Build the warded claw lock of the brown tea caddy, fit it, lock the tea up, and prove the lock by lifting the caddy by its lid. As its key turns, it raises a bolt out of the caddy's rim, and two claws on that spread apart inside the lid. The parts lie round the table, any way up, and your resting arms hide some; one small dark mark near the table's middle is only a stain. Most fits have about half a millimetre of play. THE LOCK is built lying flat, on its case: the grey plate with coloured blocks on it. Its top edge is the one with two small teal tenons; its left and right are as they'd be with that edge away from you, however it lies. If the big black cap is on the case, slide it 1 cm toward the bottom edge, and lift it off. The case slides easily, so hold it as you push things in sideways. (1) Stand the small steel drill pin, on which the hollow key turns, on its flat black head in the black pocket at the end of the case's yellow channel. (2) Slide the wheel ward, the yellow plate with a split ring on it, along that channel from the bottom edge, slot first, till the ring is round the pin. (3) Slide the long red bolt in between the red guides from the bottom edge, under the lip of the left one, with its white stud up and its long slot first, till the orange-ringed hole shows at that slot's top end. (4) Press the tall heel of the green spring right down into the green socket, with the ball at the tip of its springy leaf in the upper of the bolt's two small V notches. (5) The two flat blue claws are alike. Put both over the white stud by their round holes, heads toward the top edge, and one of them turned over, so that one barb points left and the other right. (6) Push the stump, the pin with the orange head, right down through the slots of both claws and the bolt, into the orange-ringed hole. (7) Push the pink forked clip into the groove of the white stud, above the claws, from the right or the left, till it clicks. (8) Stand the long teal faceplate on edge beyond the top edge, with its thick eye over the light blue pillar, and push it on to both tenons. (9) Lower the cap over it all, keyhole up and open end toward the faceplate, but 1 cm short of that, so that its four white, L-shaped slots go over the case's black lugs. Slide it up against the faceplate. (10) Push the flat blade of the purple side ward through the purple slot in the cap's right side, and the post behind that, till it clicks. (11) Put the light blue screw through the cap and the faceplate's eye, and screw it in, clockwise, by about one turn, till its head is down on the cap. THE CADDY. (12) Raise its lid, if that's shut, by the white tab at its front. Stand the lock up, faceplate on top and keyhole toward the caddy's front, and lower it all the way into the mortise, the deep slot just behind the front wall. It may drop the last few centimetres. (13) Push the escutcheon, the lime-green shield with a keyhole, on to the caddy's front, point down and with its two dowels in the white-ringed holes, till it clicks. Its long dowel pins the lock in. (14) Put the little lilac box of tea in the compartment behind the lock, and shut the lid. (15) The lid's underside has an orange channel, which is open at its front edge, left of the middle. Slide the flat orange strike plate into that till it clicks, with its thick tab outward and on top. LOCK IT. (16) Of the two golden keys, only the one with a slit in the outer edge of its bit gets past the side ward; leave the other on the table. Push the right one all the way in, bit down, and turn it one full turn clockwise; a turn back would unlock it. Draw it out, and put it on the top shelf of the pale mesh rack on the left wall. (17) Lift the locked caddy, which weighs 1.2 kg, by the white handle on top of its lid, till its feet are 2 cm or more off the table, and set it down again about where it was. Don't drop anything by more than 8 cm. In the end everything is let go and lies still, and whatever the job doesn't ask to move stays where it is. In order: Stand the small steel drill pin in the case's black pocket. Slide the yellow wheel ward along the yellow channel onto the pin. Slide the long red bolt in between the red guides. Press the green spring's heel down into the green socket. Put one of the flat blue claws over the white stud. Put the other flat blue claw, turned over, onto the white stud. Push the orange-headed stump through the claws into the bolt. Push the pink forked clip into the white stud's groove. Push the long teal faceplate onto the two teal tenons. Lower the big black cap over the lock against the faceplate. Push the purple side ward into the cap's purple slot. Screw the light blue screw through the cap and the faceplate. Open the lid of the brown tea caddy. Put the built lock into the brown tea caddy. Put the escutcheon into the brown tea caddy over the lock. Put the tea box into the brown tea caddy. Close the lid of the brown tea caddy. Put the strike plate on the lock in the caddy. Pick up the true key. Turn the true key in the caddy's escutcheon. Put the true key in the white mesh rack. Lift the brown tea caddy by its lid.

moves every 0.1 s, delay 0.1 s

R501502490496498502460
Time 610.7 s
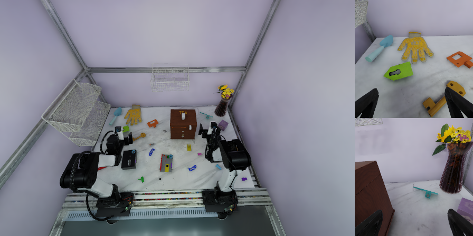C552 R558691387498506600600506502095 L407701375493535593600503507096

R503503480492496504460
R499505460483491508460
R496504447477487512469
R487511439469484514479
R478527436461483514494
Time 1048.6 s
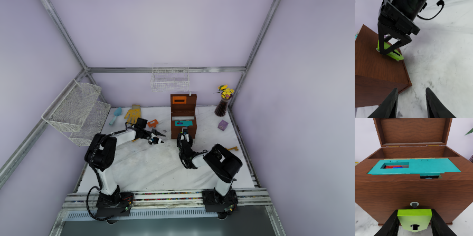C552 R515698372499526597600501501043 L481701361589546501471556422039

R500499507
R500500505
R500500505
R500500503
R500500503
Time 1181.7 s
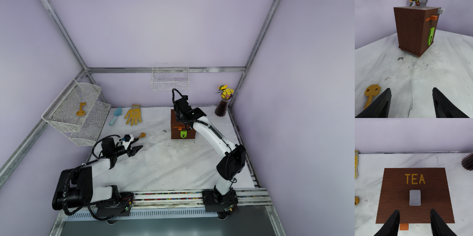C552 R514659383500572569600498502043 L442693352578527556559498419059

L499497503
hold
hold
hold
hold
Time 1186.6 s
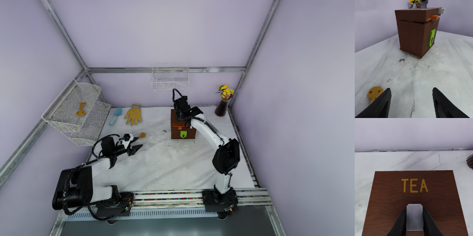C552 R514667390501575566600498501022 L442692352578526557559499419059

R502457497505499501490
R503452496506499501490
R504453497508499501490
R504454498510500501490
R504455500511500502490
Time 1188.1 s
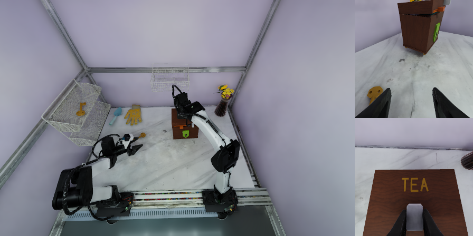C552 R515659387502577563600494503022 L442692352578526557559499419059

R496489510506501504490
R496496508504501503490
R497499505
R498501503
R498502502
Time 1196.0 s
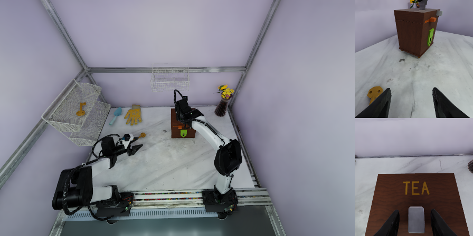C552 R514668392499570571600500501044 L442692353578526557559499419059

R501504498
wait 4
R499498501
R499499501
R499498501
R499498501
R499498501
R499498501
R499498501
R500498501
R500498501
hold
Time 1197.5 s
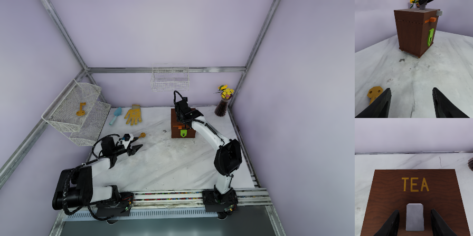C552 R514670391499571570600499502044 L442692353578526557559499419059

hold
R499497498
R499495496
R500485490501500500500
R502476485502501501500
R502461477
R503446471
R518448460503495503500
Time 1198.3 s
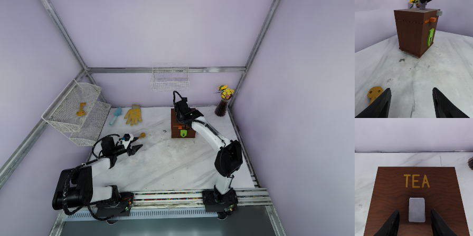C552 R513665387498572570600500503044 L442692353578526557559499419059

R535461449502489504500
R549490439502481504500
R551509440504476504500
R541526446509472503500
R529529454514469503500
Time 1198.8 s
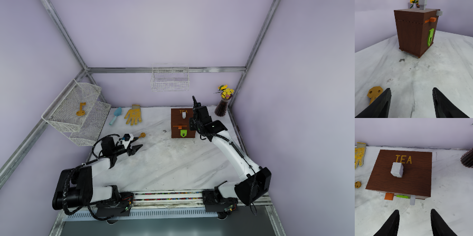C552 R531661367485570570599505516044 L442692353578526557559499419059

R520528462519469503500
R516524468522470502500
R505512479521475501500
R498503487518479500500
R491491496514484500500
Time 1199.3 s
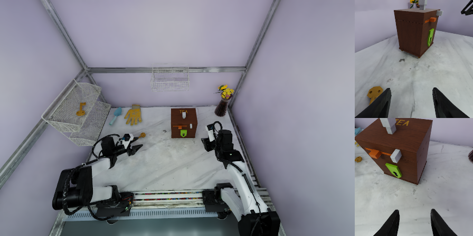C552 R546679351466560572592504540044 L442692353578526557559499419059

R490489499510488501500
R493489500507493501500
R494492499505495501500
R496495499503497501500
R497496499502498501500
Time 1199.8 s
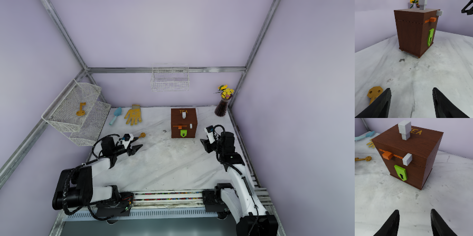C552 R544678351458554573587500550044 L442692353578526557559499419059

R498497499
R499498499
hold
hold
hold
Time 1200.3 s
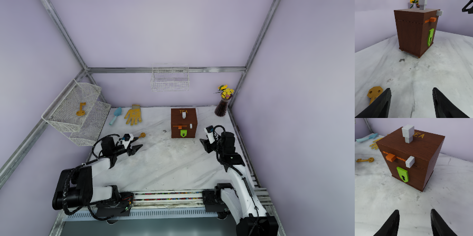C552 R543676351456552573586500551044 L442692353578526557559499419059

hold
hold
hold
hold
hold
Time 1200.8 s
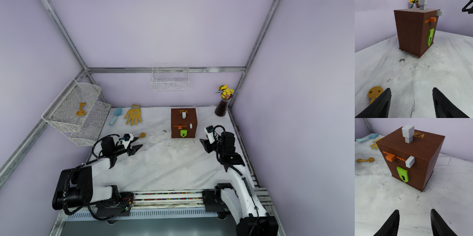C552 R543676351456552573586500551044 L442692353578526557559499419059

hold
hold
hold
hold
hold
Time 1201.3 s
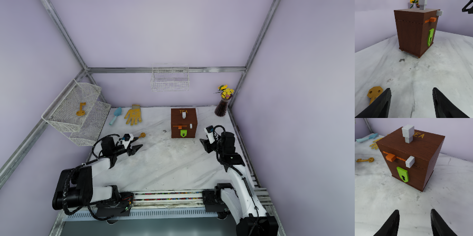C552 R543676351456552573586500551044 L442692353578526557559499419059

done
